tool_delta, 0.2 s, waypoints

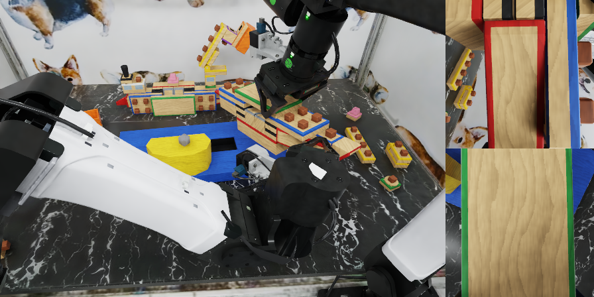R 107 295 447, -15 95 27, 84 -2 54, 64. L 157 317 347, 43 8 90, -6 -99 12, 32. Camera 505, 0 67 74, 100 0 0

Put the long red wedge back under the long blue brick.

R500499500499500500460 L496499502500500500468
